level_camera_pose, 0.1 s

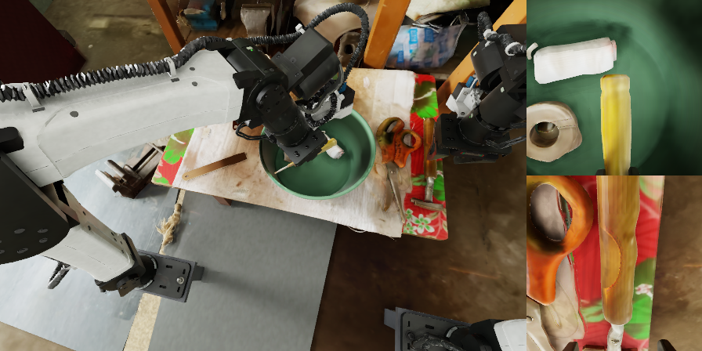R 313 481 219, 0 100 -2, 98 0 -21, 45. L 45 445 224, 37 93 2, 50 -18 -84, 13. Camera 877, -10 92 37, 99 10 0
R578620305500600498598500479045 L511611306537593502550482416013

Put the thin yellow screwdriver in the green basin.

R578620305500600498598500479046 L518618304541591493532479407000
